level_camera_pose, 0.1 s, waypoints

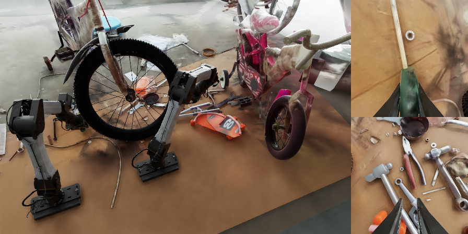R 73 906 985, -51 85 13, 36 7 93, 30. L -498 970 842, 24 92 32, 95 -28 8, 30. Camera 989, 0 73 69, 100 0 0
R518726496449585513536507593030 L375743461524592532595472508030

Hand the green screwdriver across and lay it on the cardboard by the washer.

R515733501447585508517502599031 L375745461523592533596474506000
